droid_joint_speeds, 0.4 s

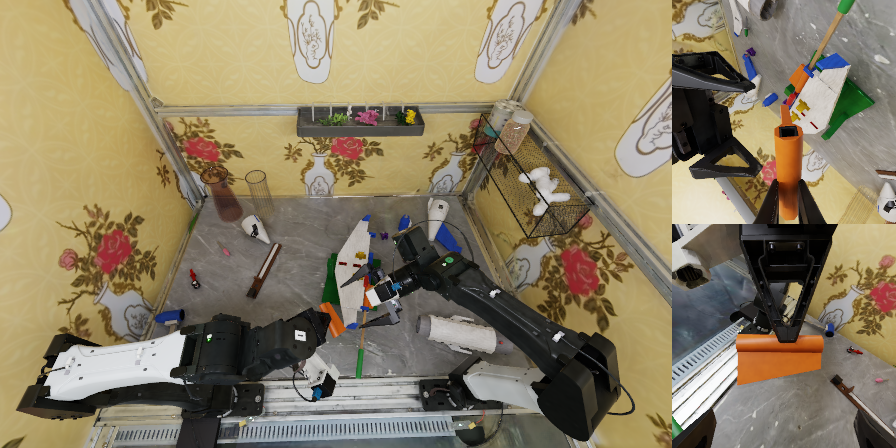R joints 33 71 57 -41 -67 -75, 143 -31 265, -30 90 -32, 84 41 36, 92. L joints -85 59 63 -51 -30 89, 104 40 280, 56 -55 -61, -6 71 -70, 13. Camera -109 17 849, 64 -1 -77, -2 -100 0

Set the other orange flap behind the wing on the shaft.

[0.01, -0.01, -0.01, 0.03, -0.01, 0.04, 0.01, 0.00, 0.00, 0.00, 0.00, 0.00, 0.00, 1.00]
